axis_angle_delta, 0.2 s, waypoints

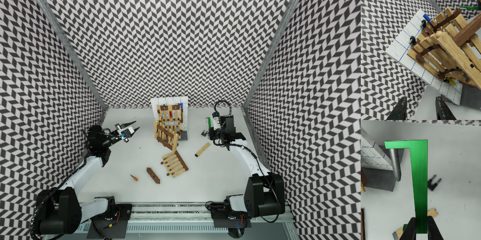R 386 -234 175, 67 25 -70, 24 -96 -11, 12. L 354 180 278, 65 -76 -5, -55 -43 -71, 31. Camera -113 -59 887, 63 1 -77, 0 -100 -1

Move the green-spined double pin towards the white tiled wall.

right position: -6.0 -5.1 -4.5; rotation: -0.34 0.89 -0.31 24.5; gripper: 0.0
left position: 3.8 -1.9 0.2; rotation: -0.62 0.64 -0.46 23.5; gripper: 3.1
